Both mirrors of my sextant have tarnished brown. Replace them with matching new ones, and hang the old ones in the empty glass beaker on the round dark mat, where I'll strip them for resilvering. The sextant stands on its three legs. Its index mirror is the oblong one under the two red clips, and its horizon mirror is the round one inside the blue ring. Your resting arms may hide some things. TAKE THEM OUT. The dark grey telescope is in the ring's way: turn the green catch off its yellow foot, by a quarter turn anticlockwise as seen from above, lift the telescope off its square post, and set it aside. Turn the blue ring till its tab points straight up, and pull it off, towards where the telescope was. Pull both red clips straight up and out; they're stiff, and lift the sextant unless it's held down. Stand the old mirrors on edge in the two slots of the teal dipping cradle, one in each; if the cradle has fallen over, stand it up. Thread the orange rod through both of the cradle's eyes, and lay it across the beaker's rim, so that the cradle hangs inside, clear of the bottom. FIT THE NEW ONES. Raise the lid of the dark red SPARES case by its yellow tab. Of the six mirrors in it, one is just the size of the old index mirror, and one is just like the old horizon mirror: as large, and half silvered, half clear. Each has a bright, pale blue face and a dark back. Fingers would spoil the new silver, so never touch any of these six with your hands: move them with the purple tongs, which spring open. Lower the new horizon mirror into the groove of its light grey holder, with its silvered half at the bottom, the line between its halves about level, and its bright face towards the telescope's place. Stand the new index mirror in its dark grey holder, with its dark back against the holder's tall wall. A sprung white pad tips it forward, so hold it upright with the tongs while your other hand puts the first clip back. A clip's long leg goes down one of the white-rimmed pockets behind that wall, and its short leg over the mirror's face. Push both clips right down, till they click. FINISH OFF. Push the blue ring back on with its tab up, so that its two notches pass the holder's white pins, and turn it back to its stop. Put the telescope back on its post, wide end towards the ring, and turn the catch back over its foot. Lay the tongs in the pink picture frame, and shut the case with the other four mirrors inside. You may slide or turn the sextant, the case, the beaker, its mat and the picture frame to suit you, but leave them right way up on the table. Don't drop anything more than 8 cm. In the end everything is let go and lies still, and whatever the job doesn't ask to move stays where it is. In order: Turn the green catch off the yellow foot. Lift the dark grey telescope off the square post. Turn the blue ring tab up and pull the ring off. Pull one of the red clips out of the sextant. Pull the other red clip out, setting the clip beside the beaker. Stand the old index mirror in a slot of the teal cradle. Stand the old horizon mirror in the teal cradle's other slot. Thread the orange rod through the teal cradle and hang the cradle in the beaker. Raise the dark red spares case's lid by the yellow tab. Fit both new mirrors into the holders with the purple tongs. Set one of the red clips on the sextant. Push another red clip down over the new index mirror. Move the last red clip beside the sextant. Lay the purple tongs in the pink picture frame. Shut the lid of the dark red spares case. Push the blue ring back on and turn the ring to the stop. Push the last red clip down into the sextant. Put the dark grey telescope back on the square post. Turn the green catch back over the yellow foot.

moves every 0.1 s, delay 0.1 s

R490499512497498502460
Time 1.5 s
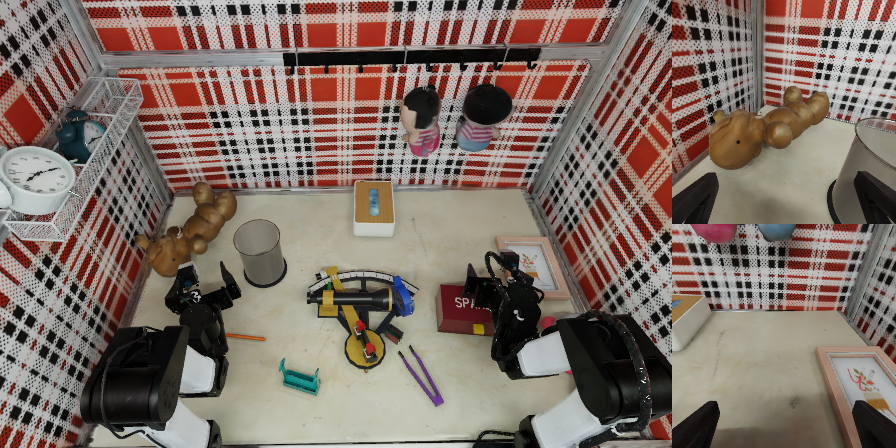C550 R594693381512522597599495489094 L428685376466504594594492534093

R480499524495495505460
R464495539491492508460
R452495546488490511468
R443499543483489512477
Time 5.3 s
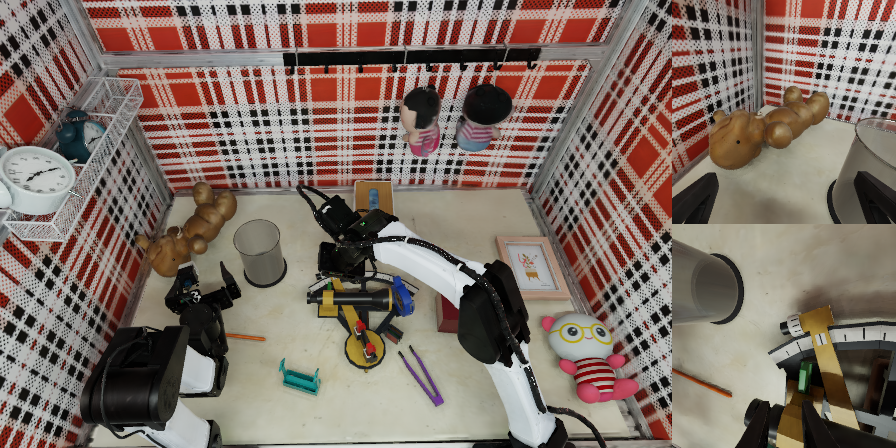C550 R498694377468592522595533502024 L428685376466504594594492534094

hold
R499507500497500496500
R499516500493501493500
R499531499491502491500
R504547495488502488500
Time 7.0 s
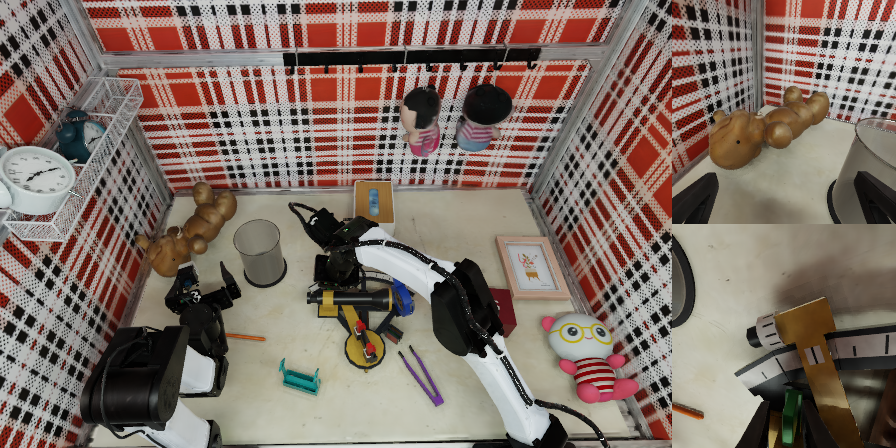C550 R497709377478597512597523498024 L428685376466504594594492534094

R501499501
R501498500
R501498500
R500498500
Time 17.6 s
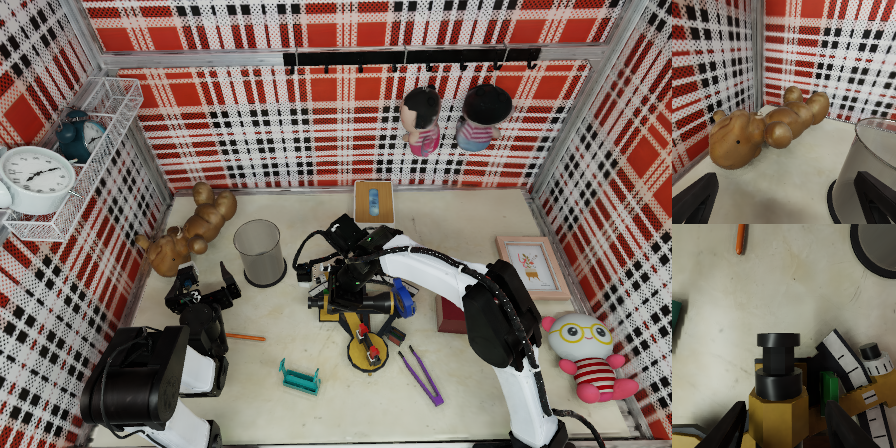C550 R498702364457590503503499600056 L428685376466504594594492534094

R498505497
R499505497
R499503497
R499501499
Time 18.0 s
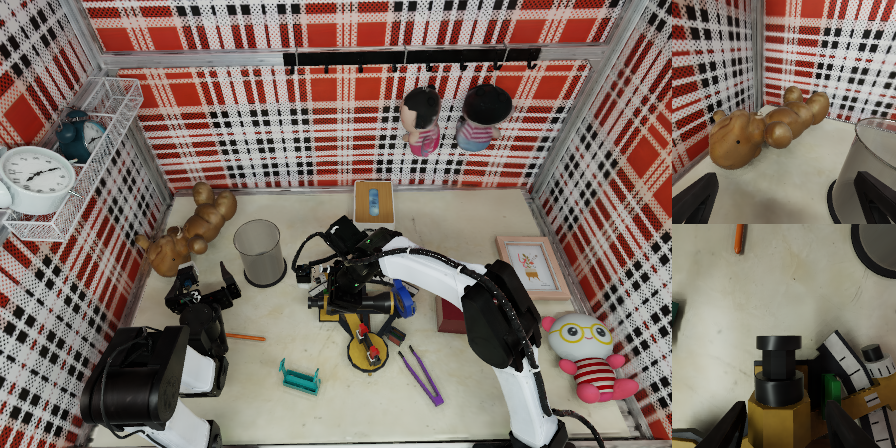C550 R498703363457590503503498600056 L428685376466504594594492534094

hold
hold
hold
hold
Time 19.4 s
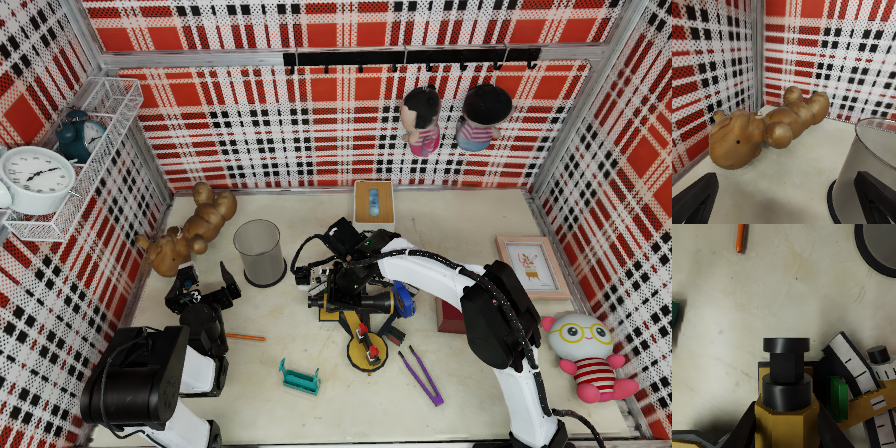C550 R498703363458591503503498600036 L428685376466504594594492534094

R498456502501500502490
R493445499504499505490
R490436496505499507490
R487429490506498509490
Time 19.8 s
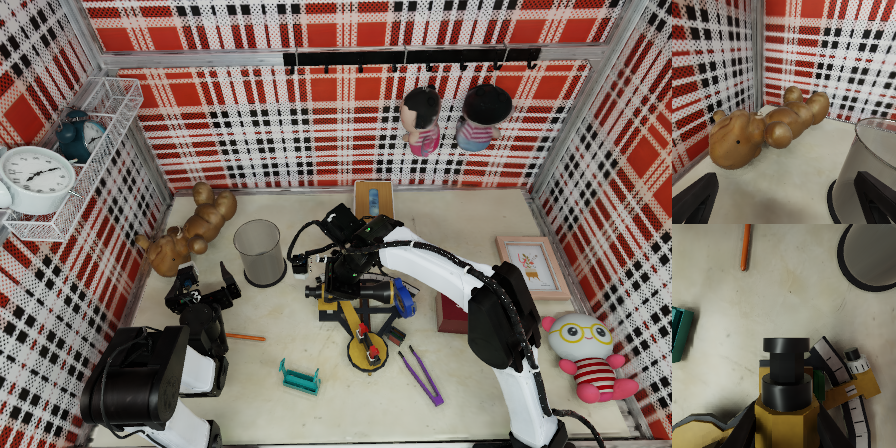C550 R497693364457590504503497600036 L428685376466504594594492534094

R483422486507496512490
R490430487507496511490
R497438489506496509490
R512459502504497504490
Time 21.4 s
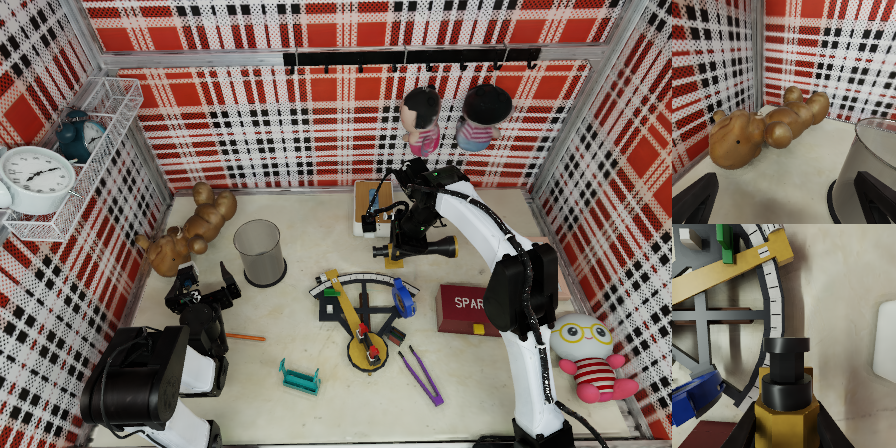C550 R539691390468595505502495600036 L428685376466504594594492534094

R557517526499497506490
R546513528501497509490
R536510530503497512490
R518518522501497512490
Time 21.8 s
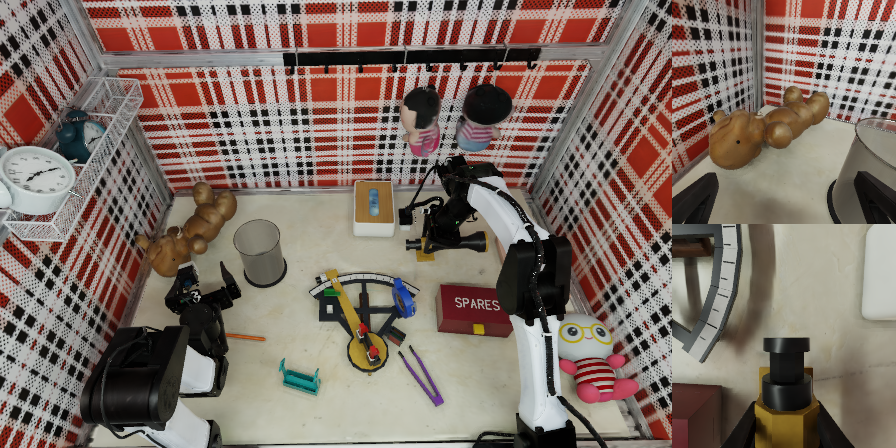C550 R560698400467594506505496600036 L428685376466504594594492534094

R504528514497497512490
R493533505496496509490
R489534502496497508490
R491524500498498507490
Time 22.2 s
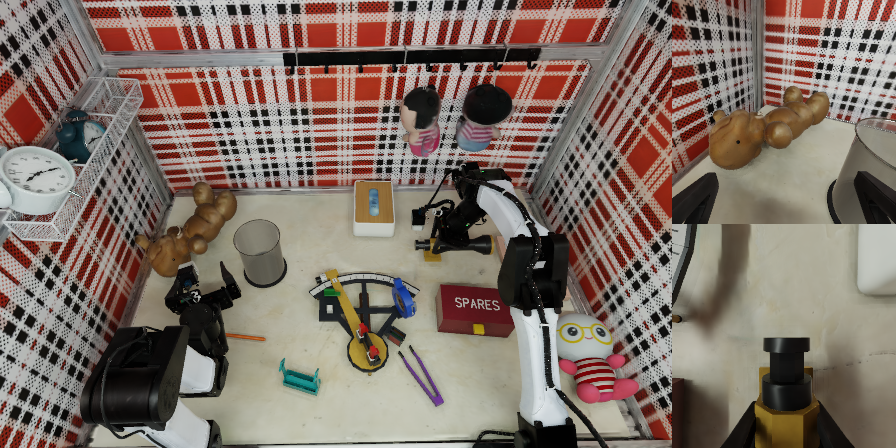C550 R565708405461592503505498600036 L428685376466504594594492534094

R492517499499498506490
R492510499500498506490
R493506498499499505490
R493503497499499505490
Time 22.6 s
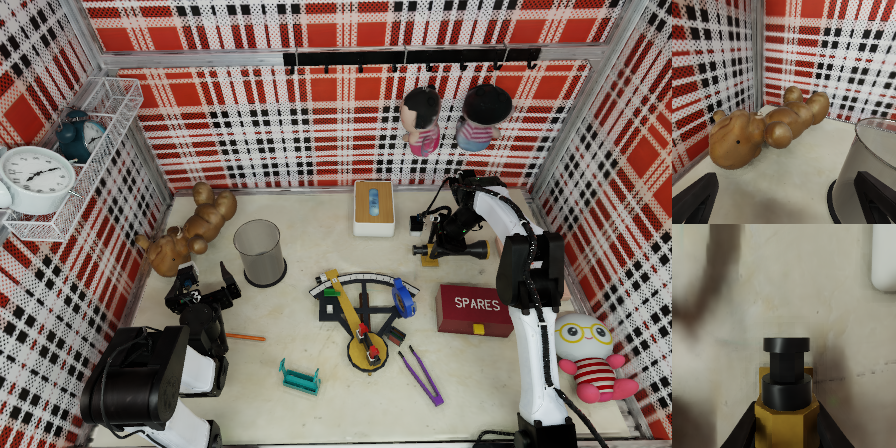C550 R565714406460592503504498600036 L428685376466504594594492534094

R493501497498499505490
R493501496498499505490
R493501496498499505490
R494501496498499504490
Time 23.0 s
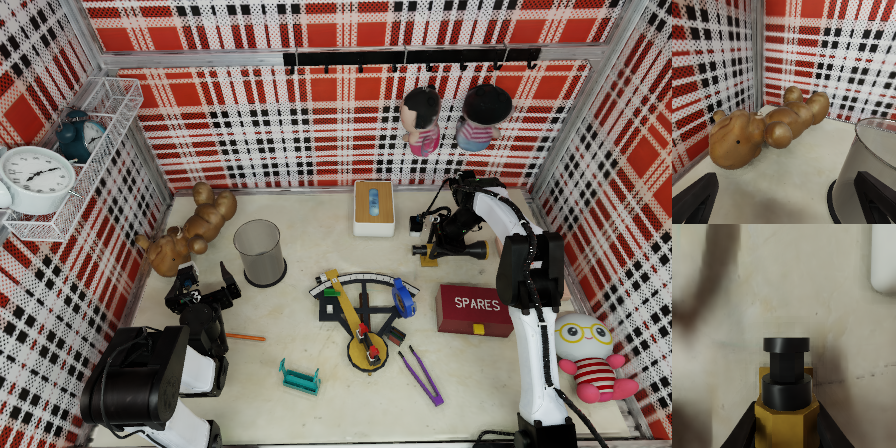C550 R564714406459591504504498600036 L428685376466504594594492534094

R496502496498499503490
R498502496
R499502497
R500501497
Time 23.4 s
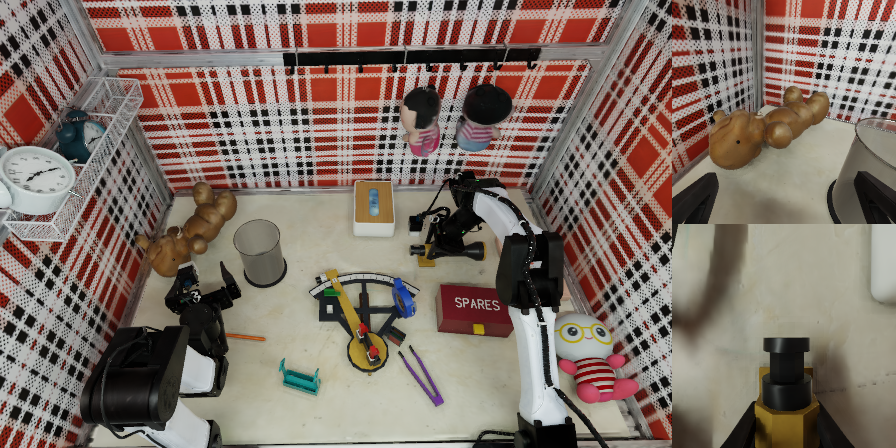C550 R563714406456590503503499600036 L428685376466504594594492534094

hold
hold
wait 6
R501500499499501500523 L502488508499501500460
R501500499499501500523 L503477516498502501460
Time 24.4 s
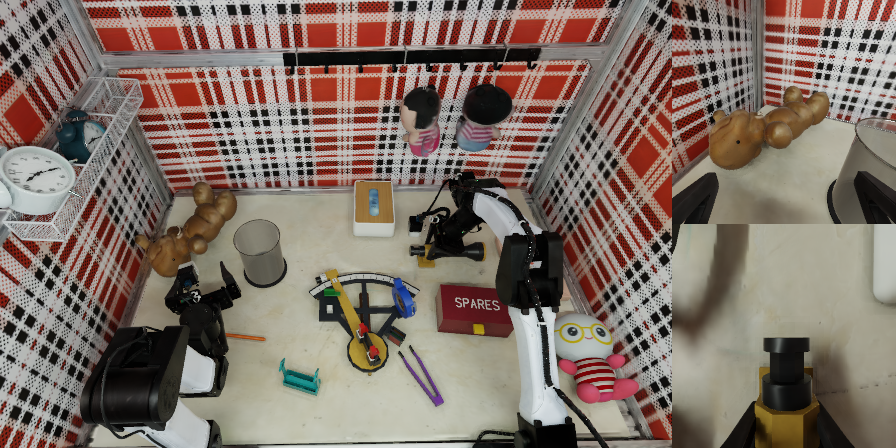C550 R563714405456590502503499600036 L428685376466505594594492534084

R501500499499501500520 L512462528494506503471
R501501502 L520459536488511505492
R501501503 L531476535479517506495
R501501503 L537495532473520508500
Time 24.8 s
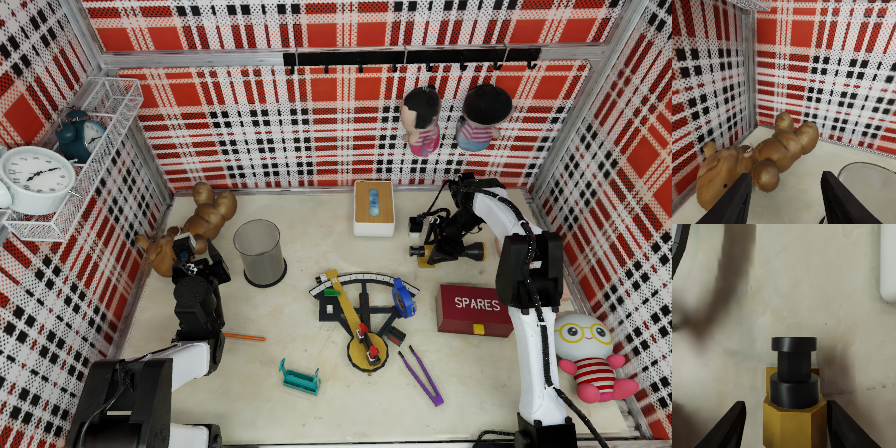C550 R563714404456590500503501600057 L430667385470500595595493530047

R501501504 L541515524469522508500
R501500504 L543521520470523509500
R501499504 L544520515472524508500
R501499503 L544519513474525507500
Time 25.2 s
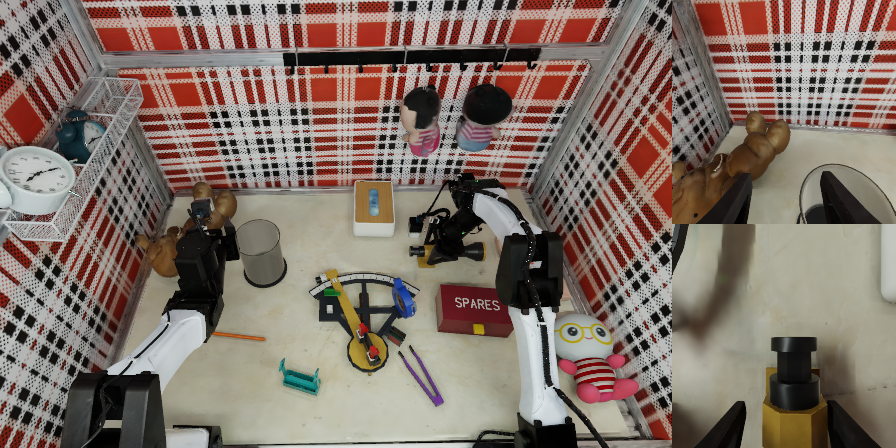C550 R563714404456590501503501600057 L441662394488519597599504511047

R507488502 L545520509475525506500
R512476501 L545519506476525505500
R516460499503502500500 L546519502477526504500
R518450497504505501500 L546518500478526504500
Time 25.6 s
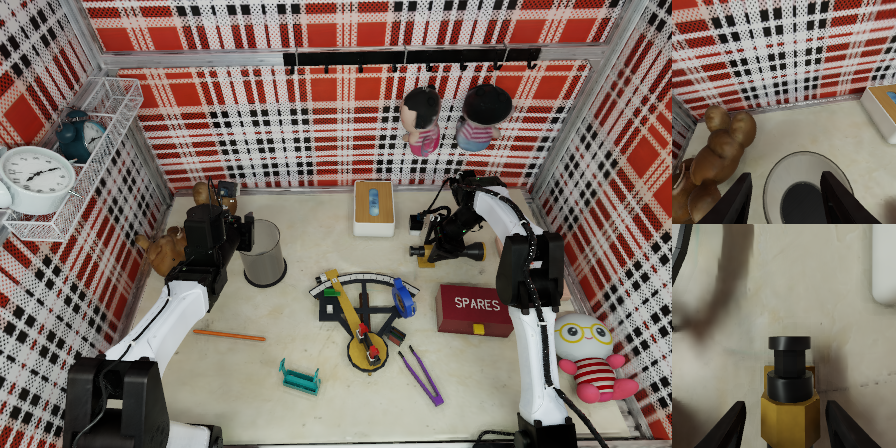C550 R563711405456590502504500600057 L453664398508539592599509487047

R519441486503512502500 L547519496479526503500
R517427479504518503500 L547518494479527502500
R518427470503523503500 L547518490480527500500
R520434469504526503500 L547517488480527499500
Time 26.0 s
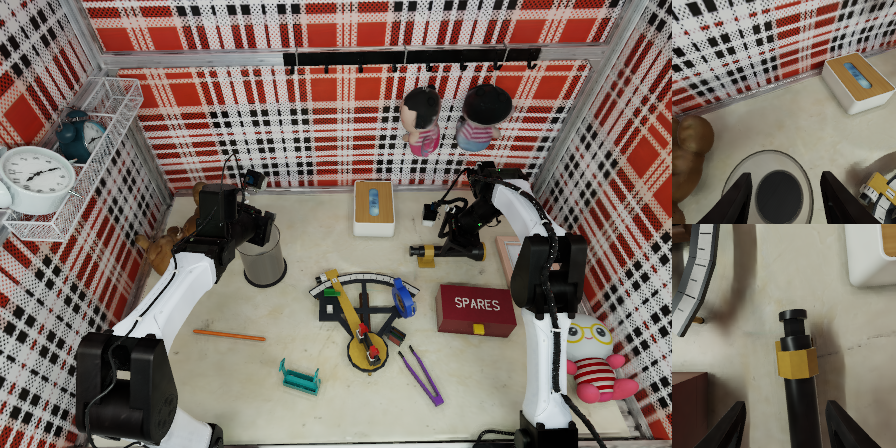C550 R570699401456589507516500599057 L466666399527555579593507463047

R525455464502528501460 L548517484480526498500
R530474460500528500460 L548516482480527497500
R532491458499527497461 L548515479480526495500
R533500459500527495481 L547514477480526494500
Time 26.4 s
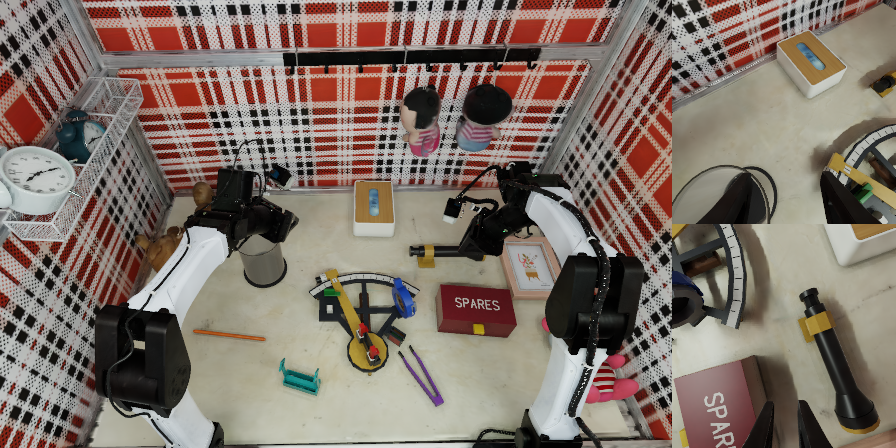C550 R577686386457589516541503591012 L479669397545566560581498442047

R528505467502523495494 L548514474480526493500
R523506475504520495500 L548513471479525492500
R516501492506513496500 L549513469479525491500
R511497502506507496500 L549512467478524490500
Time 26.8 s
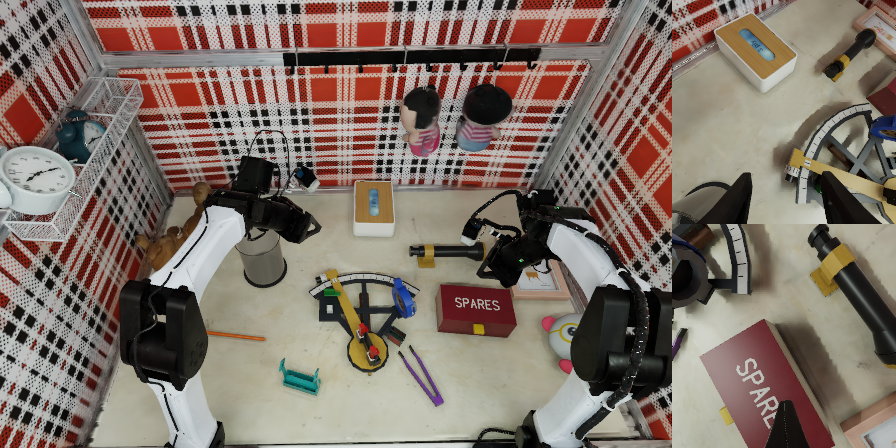C550 R584690372464591520560506580000 L493671393560571537566483426047

R507492509506504496500 L551512464477523489500
R506492507505502497500 L552513462476522489500
R505492505504502497500 L556517459475520489500
R505492504504501497500 L559520458474518490500
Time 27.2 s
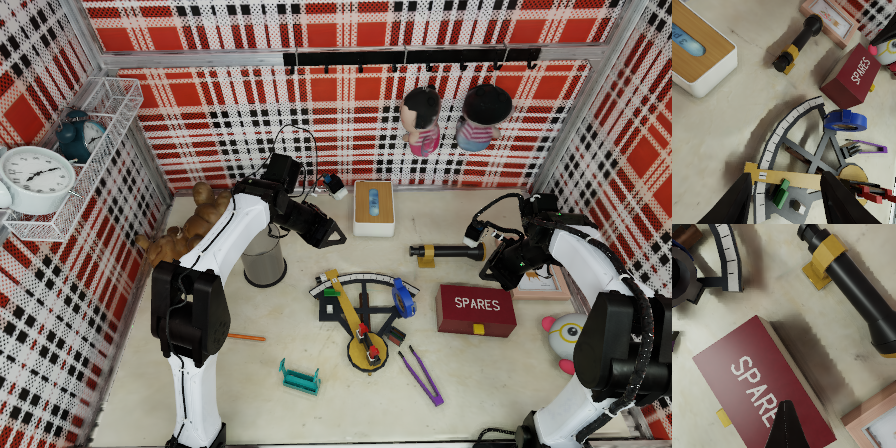C550 R585691372466591523563504577000 L508674386571570510547464419047

R504493503504501498500 L557525459475514492500
R503493502503500498500 L554526462476511494500
R502495501 L543524469480506497500
R501498501 L533519477485502498500
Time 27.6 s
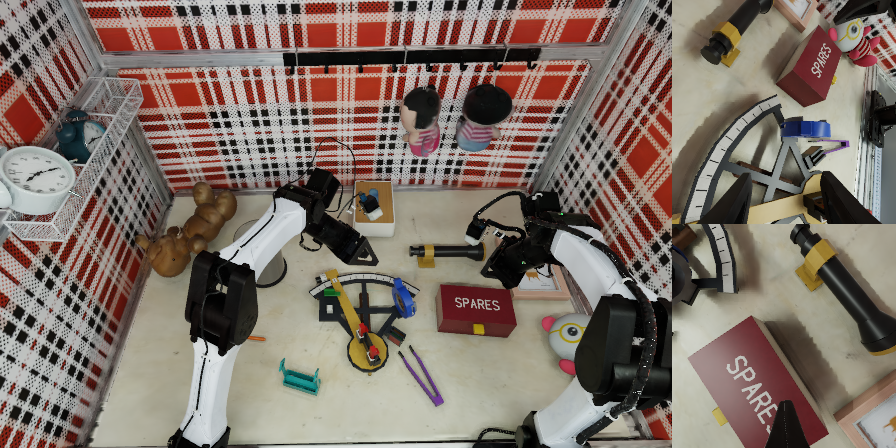C550 R586689373468591526564500577000 L526683375574566486533447422047

R501500501 L519510486490500498500
L510504493493499498500
L504503495494500498500
L503503495494500498500
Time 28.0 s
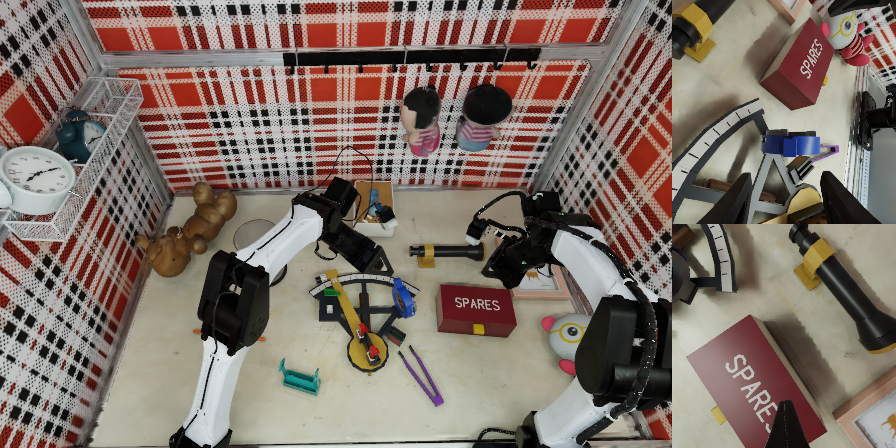C550 R586689373468591527564500577000 L532685371573565481532442425047

L502503495494501498500
L502504495494501498500
L502504495495501499500
L501504496496500500500
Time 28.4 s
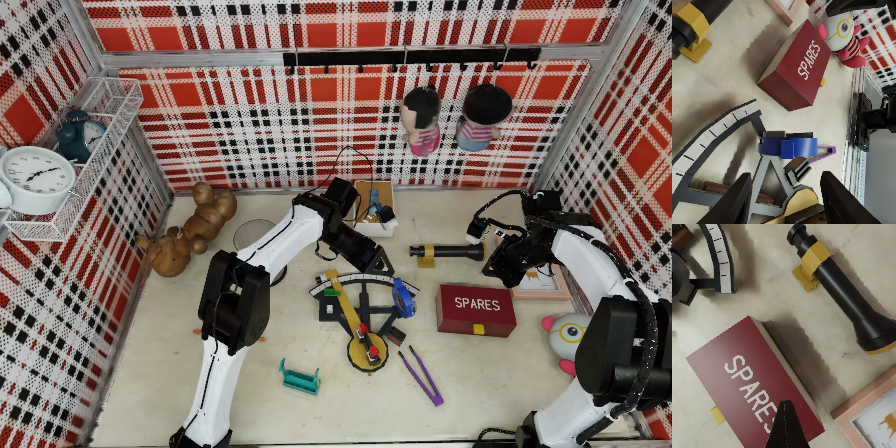C550 R586689374469591527564499577000 L533686371574564479531440426047

R499502499 L500501497
hold
hold
hold
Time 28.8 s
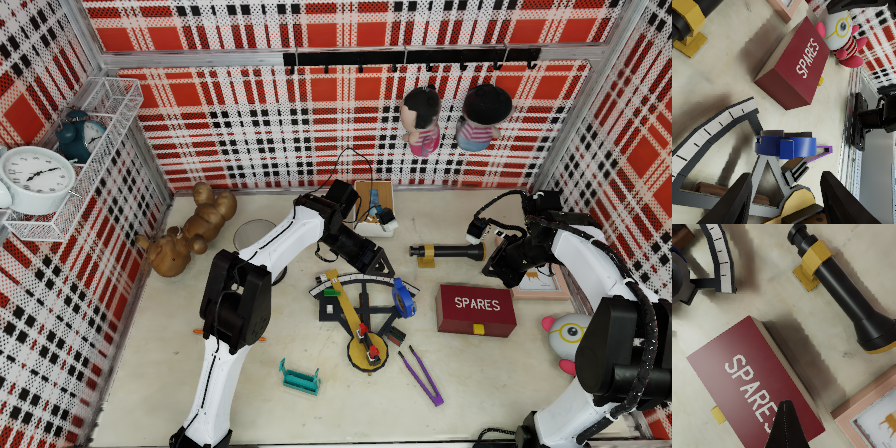C550 R586689373469591527564500577000 L533686370574563478531438428046

hold
hold
L504505498501501498500
L509510495502501496500
L514514495502501496500
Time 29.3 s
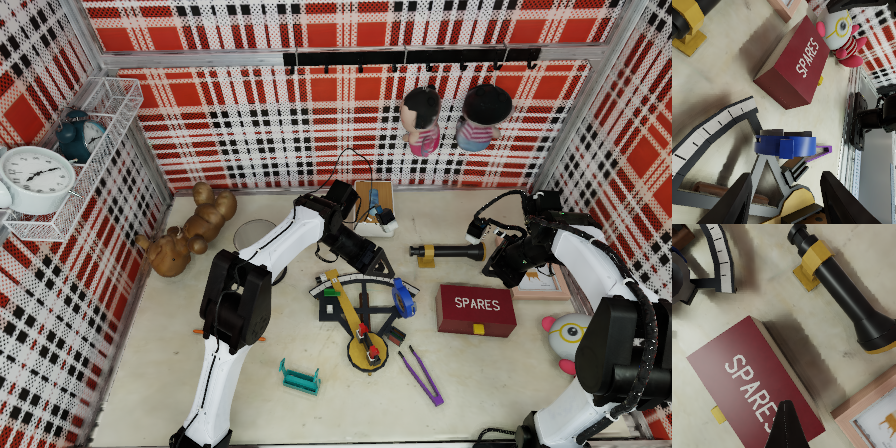C550 R586689373469591527564500577000 L533687370575563477531437429046

L517510495503501496500
L521502499505501496500
L520503499505501496500
L513502501504500497500
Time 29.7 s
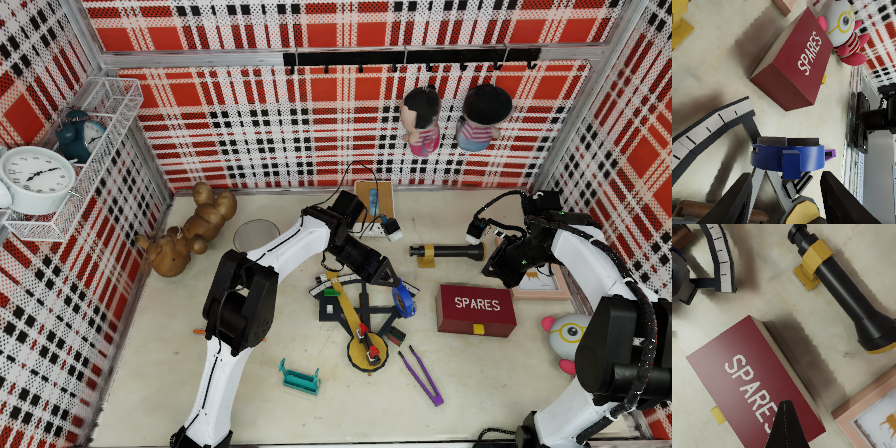C550 R586689373469591527564500577000 L537692368575561476529437428046

L507503501
L504501503
L503500502
L502499502
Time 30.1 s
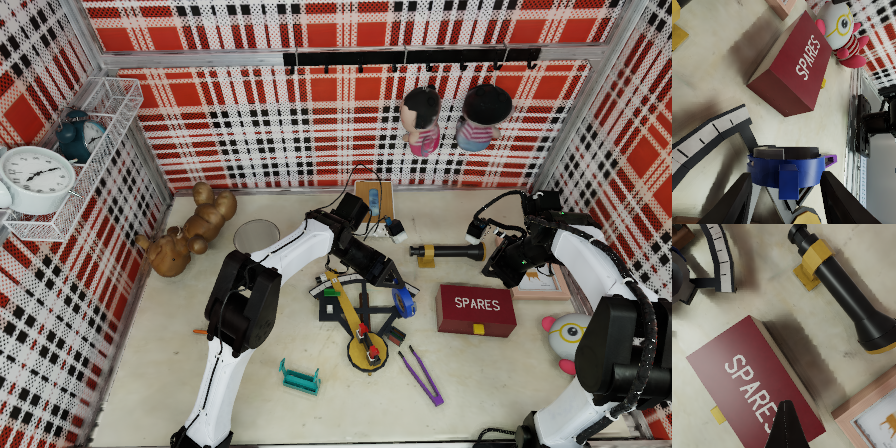C550 R586689373469591527564500577000 L539693367576561477528437428046

L502500502
hold
hold
hold
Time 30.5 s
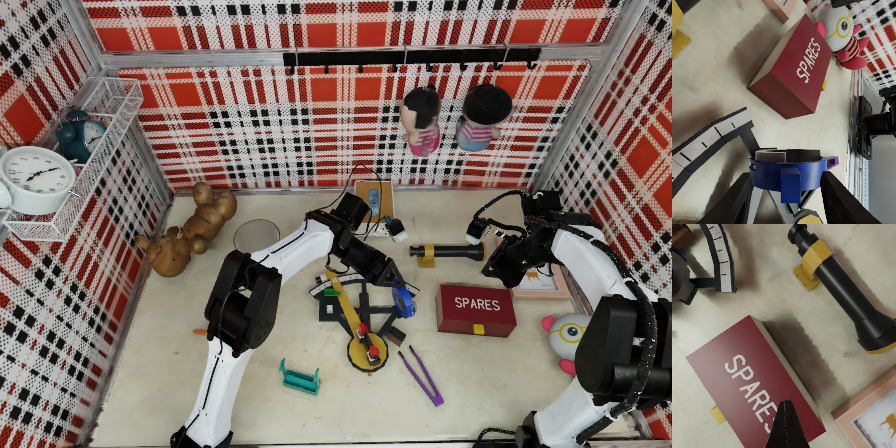C550 R586689373469591527564500577000 L539693368577560478528438427046

L500499499500500501460
L500499499500500501460
L500499500500500501474
L499500501501500501489
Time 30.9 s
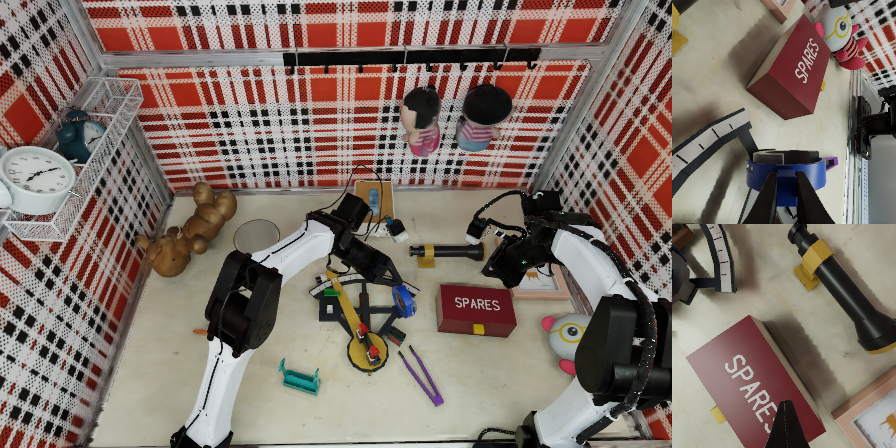C550 R586689373469591527564500577000 L540693368577560478527437427012

L499500501501500501490
L499500501500500501490
L500499500504499503490
L501498498507499505490
L501496496515499508490
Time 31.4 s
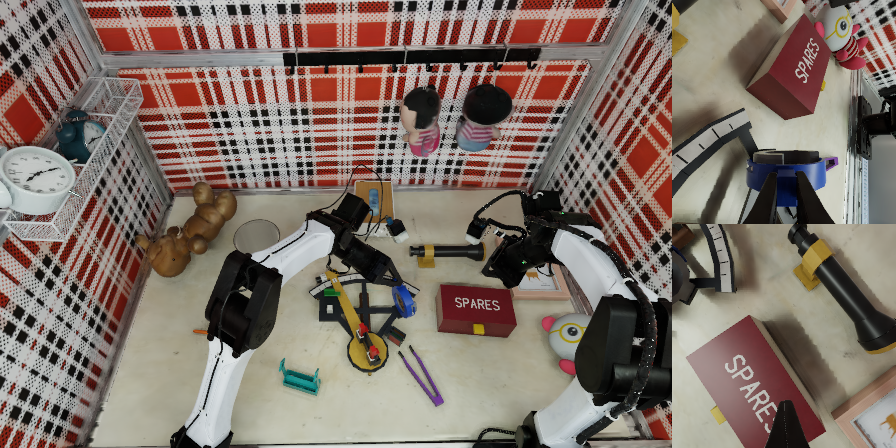C550 R586689373469591527564500577000 L540693368576561478528438427012

L501495494521498510490
L502495492526498511490
L502495492527499511490
L502496493527499510490
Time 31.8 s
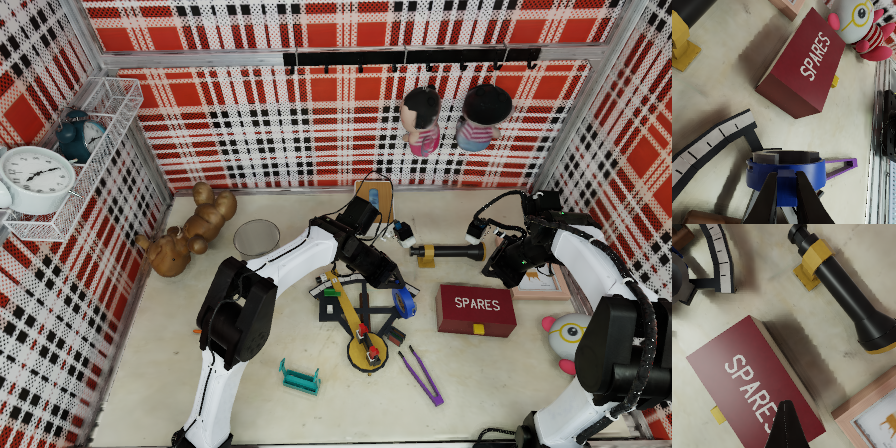C550 R586689373469591527564500577000 L541692365570570491534456417012

L502497493526499510490
L501497494525499509490
L501498495524499509490
L500498496520499508490
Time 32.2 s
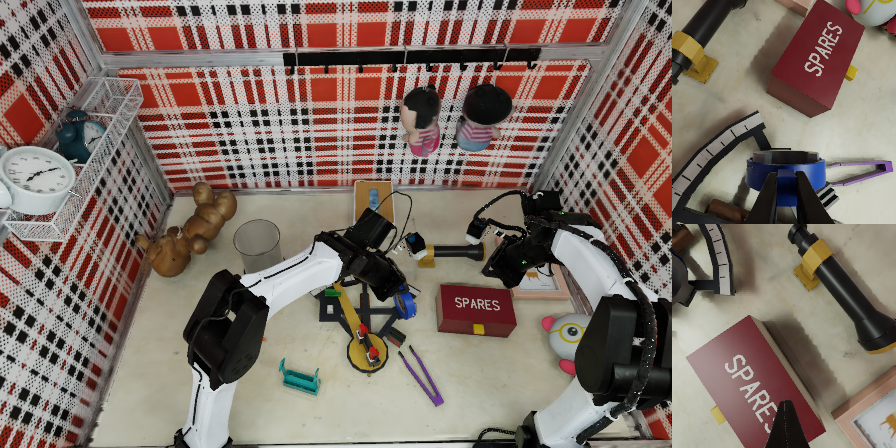C550 R586689373469591527564500577000 L542692362563577510537482409012

L500499497517499506490
L499499499512499504490
L498499501507499502490
L498499502504500501490
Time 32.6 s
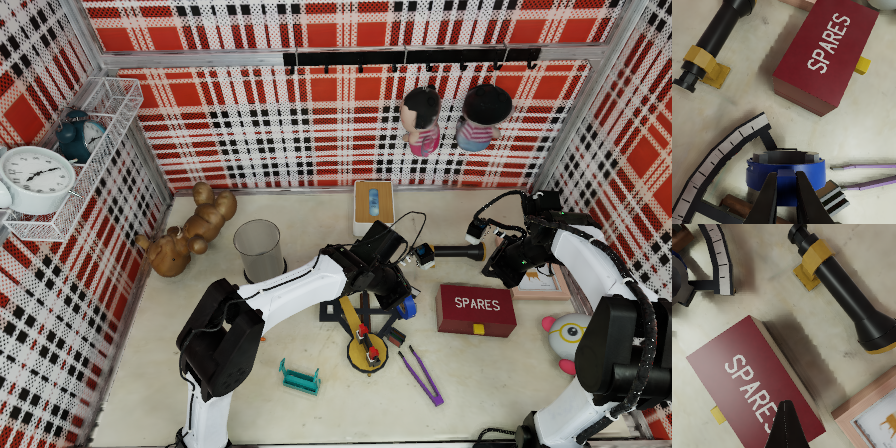C550 R586689373469591527564500577000 L543692360558578522537499407012

L497499502
L497499502
L498499502
L498499502
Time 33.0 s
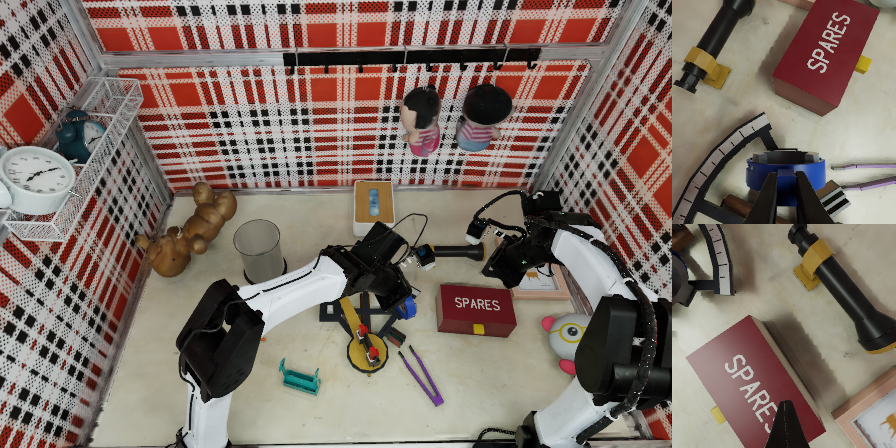C550 R586689373469591527564500577000 L543692360558578523537500407012

L498499502
L498499502
L499499501
L499499501
